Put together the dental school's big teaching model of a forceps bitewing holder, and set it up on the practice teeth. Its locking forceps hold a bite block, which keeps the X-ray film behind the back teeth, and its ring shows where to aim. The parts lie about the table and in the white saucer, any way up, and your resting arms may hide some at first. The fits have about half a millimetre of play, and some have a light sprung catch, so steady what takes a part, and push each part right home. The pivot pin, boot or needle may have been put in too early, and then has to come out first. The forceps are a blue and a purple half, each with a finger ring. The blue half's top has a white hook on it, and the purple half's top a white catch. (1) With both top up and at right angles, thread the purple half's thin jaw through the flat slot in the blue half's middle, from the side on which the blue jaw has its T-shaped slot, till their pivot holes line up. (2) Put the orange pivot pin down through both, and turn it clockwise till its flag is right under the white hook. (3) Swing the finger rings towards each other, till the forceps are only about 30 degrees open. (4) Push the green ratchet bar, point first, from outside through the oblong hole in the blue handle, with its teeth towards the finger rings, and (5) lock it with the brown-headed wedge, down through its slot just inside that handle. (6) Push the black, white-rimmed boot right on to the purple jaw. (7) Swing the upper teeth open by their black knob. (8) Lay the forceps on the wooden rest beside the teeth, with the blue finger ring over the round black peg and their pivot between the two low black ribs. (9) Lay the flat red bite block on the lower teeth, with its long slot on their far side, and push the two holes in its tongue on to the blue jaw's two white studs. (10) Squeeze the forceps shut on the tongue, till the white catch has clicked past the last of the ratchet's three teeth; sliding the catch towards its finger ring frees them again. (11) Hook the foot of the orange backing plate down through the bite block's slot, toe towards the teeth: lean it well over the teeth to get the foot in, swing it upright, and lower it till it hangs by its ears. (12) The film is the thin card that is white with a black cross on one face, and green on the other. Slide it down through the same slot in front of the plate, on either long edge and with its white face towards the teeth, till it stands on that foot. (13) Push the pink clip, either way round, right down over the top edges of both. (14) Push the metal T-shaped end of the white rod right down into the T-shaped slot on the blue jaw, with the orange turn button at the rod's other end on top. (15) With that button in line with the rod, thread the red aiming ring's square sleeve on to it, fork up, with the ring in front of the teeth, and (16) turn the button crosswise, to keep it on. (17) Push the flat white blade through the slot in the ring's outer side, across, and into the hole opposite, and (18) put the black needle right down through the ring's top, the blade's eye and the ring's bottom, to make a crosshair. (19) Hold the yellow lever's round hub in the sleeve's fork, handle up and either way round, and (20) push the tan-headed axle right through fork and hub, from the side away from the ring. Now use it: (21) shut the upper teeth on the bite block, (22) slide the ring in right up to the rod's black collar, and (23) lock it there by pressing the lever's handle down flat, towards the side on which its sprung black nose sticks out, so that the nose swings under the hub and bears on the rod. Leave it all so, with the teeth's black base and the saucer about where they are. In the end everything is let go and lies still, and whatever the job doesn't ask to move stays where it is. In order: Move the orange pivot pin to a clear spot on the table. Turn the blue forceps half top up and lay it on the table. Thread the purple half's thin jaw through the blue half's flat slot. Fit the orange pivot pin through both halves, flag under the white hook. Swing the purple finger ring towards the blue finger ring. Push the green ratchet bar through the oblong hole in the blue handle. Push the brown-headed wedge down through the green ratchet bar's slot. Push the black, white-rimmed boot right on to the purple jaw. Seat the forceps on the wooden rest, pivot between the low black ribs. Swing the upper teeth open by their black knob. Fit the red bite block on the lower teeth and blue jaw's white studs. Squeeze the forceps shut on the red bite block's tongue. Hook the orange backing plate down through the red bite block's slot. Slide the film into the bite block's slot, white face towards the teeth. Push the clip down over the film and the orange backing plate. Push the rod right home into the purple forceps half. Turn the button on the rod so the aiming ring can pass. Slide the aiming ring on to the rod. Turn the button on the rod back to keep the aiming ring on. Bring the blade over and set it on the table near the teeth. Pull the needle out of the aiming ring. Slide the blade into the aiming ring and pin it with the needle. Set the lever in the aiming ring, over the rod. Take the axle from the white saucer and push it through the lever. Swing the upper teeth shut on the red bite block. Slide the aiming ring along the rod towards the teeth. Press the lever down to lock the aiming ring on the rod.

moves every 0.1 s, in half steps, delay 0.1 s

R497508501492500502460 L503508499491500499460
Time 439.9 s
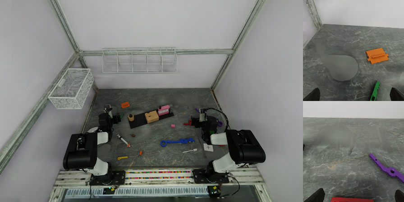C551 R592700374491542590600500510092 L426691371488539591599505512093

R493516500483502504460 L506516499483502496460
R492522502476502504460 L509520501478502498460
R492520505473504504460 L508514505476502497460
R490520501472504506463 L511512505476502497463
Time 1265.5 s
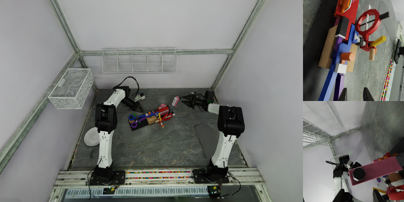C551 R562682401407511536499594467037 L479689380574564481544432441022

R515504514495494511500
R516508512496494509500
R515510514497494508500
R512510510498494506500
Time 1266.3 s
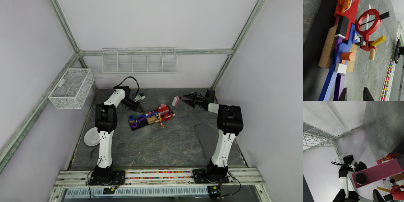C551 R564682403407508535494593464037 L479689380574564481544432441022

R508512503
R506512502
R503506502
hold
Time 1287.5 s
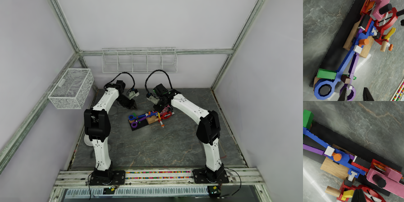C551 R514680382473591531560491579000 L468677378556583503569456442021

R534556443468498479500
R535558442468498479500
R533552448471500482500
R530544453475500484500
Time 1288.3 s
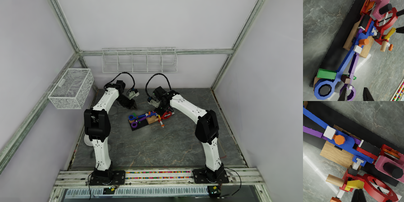C551 R518686377482596520559495580000 L468677378556583503569456442021

R502502494
hold
hold
hold
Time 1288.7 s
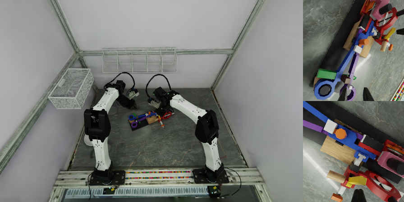C551 R519687376483597518559495580000 L468677378556583503569456442021

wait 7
R492500505500500504500
R488506507500500507500
R488508511
R490512512501500503500
R491514518
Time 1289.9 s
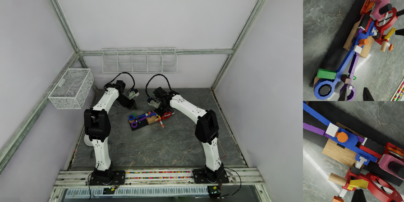C551 R517688376480596519559497580000 L468677378556583503569456442021

R490514520
R488510523
R489508524
R489510524
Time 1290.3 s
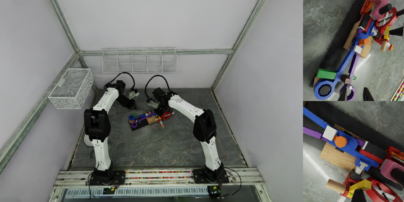C551 R516690378481597518559497580000 L468677378556583503569456442021

R489510524
R490510522
R490510522
R490510522
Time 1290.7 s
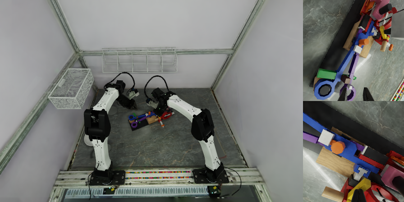C551 R515693379481597517559497580000 L468677378556583503569456442021

R490512522
R491506521
R493508519
R494508517
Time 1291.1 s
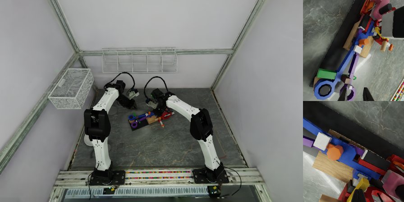C551 R514695380481597517559497580000 L468677378556583503569456442021

R496506514
R497506512
R501506510
R503508507
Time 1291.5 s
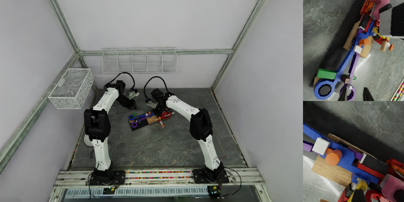C551 R513695382480596519560497580000 L468677378556583503569456442021

R503508507
R501508506
R502508504
R501504503
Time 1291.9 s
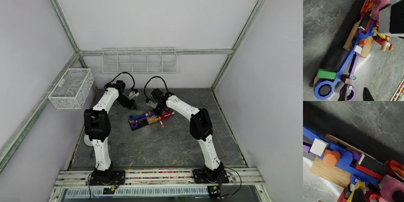C551 R514696382480596519560497580000 L468677378556583503569456442021

hold
hold
hold
hold
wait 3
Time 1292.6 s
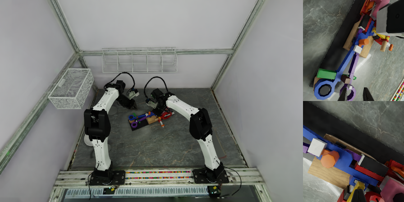C551 R514696382480596519560497580000 L468677378556583503569456442021

hold
R505470492
R512442484
R511444486
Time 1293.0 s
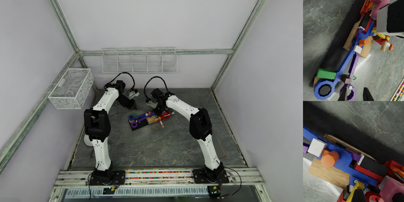C551 R514696382481596518560497580000 L468677378556583503569456442021

R510452488
R506462490
R505464492
R503464495
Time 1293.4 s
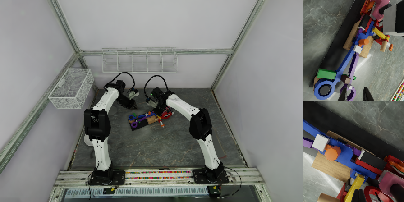C551 R515694381482597516560498580000 L468677378556583503569456442021

R502462497505500503500
R501464498505500503500
R500470500
R500484500
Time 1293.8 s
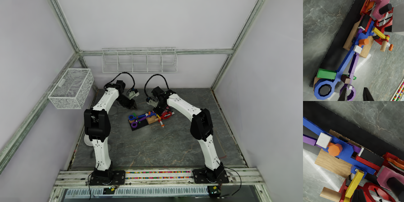C551 R515689381481596518560497580000 L468677378556583503569456442021

hold
R501508498
R501508498
R501508498
R501508498
R501508498
R501508498
R501508498
R501508498
R500508500
R503486473497502498540
R506464449495504497540
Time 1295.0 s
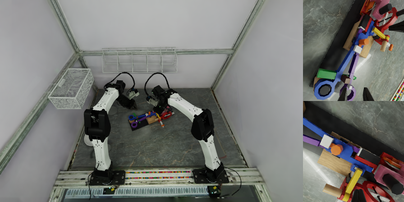C551 R515689381480596519560497580014 L468677378556583503569456442021

R499436438497502501535
R486408436505498508511
R486422458506498509506
R493452477506502506500
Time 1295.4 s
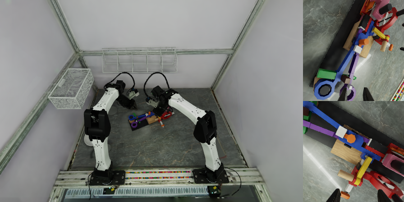C551 R514679372479596519558497581049 L468677378556583503569456442021

R501484491
R500500496
hold
R503496499
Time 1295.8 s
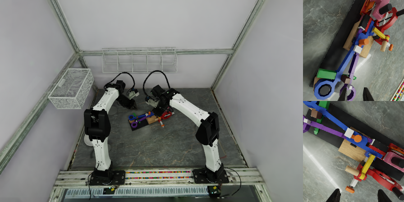C551 R514678371479596519559497581049 L468677378556583503569456442021

R502496501
R500496500
R500494500
R500494500
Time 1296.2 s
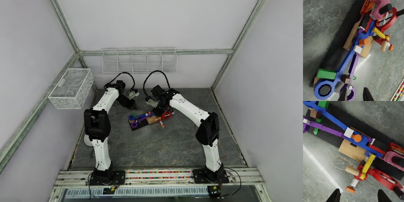C551 R514678371479596519559497580049 L468677378556583503569456442021

R500494500
R500496500
R500496500
hold
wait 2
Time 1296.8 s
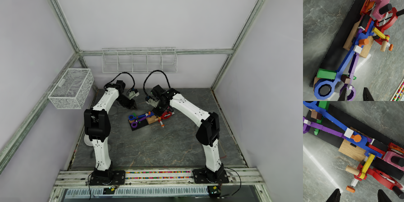C551 R514677371478596519560497580049 L468677378556583503569456442021

hold
hold
hold
hold
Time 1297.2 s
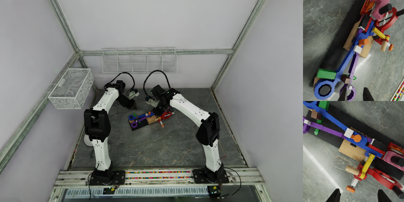C551 R514677371478596519560497580049 L468677378556583503569456442021

hold
hold
hold
hold
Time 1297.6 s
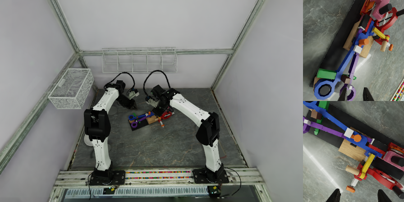C551 R514677371478596519560497580049 L468677378556583503569456442021

hold
hold
hold
hold
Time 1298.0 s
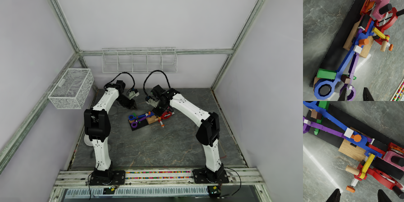C551 R514677371478596519560497580049 L468677378556583503569456442021

done
